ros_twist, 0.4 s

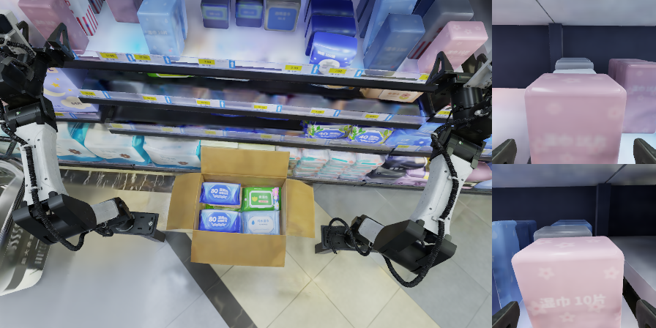R 371 -513 492, 98 0 18, 1 -100 -1, 93. L 378 506 498, 98 0 18, -1 -100 1, 93. Camera -149 -21 966, 39 1 -92, 7 -100 2

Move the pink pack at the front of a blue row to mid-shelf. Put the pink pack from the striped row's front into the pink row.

right_twist: {linear: {x: 0.046, y: -0.001, z: -0.003}, angular: {x: 0.01, y: 0.01, z: 0.00}}
right_gripper: {position: 0.094}
left_twist: {linear: {x: 0.046, y: 0.001, z: -0.004}, angular: {x: 0.00, y: 0.00, z: 0.00}}
left_gripper: {position: 0.094}
